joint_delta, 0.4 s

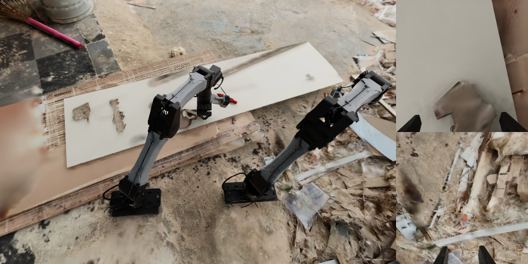R joints -57 123 115 -83 0 -47, 222 -577 128, -1 1 -100, -18 -98 -1, 33. L joints -37 148 136 -77 0 56, 394 -74 25, 1 -1 -100, -100 7 -1, 84. Camera -180 -20 891, 47 -2 -88, -6 -100 -1

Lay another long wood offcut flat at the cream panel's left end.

R500500500500500500501 L497515499501499502501
